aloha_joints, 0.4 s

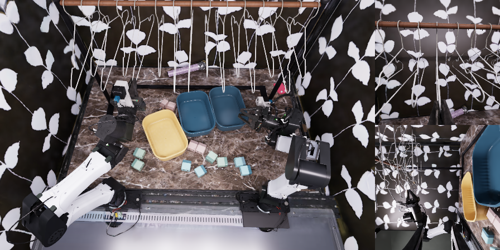R joints -13 89 28 65 -84 96, 311 -203 215, 33 94 1, -2 2 -100, 35. L joints -32 48 36 33 -26 10, 303 201 406, 95 -8 30, -8 -100 -1, 4. Camera -170 9 961, 49 1 -87, 3 -100 0
[-0.554, 0.836, 0.631, 0.577, -0.449, 0.173, 0.04, -0.224, 1.545, 0.494, 1.134, -1.460, 1.674, 0.37]

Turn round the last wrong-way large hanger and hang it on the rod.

[-0.526, 0.932, 0.759, 0.546, -0.442, 0.149, 0.00, -0.224, 1.545, 0.494, 1.134, -1.460, 1.674, 0.38]
